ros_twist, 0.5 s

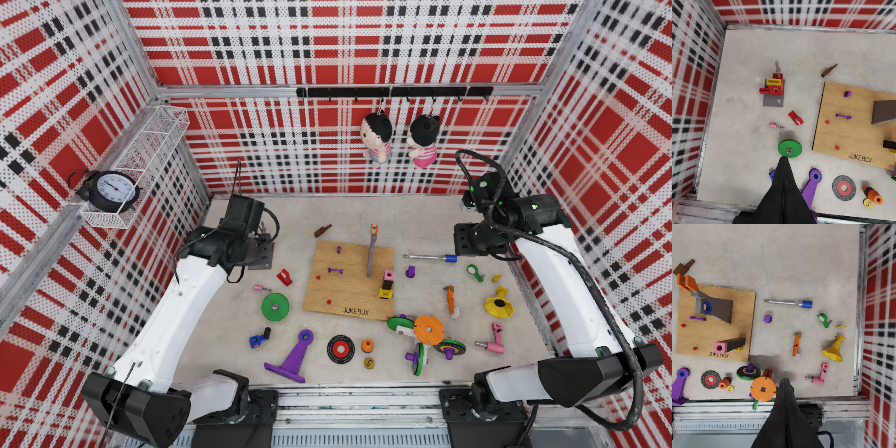R 288 -257 292, 38 -1 -92, 0 -100 1, 0. L 299 255 273, 56 6 -83, 6 -100 -3, 0. Camera -126 56 880, 64 0 -77, -1 -100 0

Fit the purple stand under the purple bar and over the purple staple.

right_twist: {linear: {x: 0.002, y: 0.000, z: 0.002}, angular: {x: 0.00, y: -0.01, z: 0.00}}
right_gripper: {position: 0.001}
left_twist: {linear: {x: -0.013, y: -0.022, z: 0.021}, angular: {x: -0.04, y: 0.20, z: -0.06}}
left_gripper: {position: 0.000}
